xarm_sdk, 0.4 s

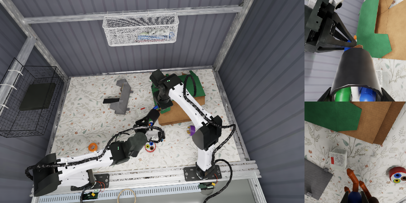R 334 -100 199, 12 13 -98, -91 -38 -16, 14. L 236 -33 215, 85 -44 -30, -42 -20 -88, 57. Camera -87 -37 962, 51 -2 -86, -7 -100 -1
right.set_servo_cartesian([333.5, -100.0, 198.6, -170.6, 4.4, -66.6])
right.set_gripper_position(131)
left.set_servo_cartesian([235.7, -33.3, 214.5, -109.0, -21.0, -110.4])
left.set_gripper_position(520)

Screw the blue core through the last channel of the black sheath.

right.set_servo_cartesian([319.4, -93.0, 201.6, -173.6, 5.9, -65.5])
right.set_gripper_position(0)
left.set_servo_cartesian([246.1, -37.1, 207.3, -106.1, -0.7, -116.0])
left.set_gripper_position(150)
